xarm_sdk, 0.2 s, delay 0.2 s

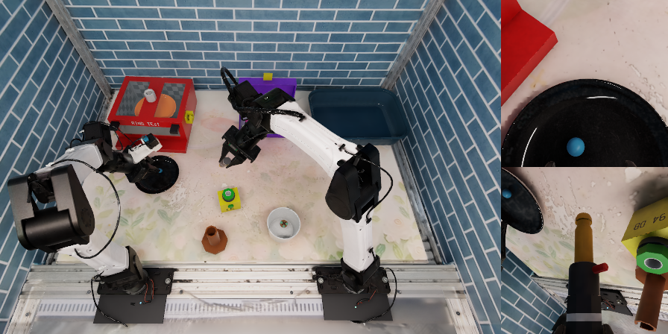R 287 53 184, -18 57 -80, -48 -76 -43, 20. L 339 300 72, 37 -50 -78, -83 -56 -3, 40. Camera -118 -8 833, 51 -1 -86, -1 -100 1
right.set_servo_cartesian([287.2, 52.6, 183.9, -151.8, 24.6, -19.9])
right.set_gripper_position(181)
left.set_servo_cartesian([339.4, 299.9, 71.8, -177.9, -38.3, -57.1])
left.set_gripper_position(369)

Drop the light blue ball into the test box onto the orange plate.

right.set_servo_cartesian([322.8, 56.5, 168.9, -150.1, 9.1, -8.4])
right.set_gripper_position(0)
left.set_servo_cartesian([337.4, 321.6, 65.9, -180.0, -31.9, -53.8])
left.set_gripper_position(364)
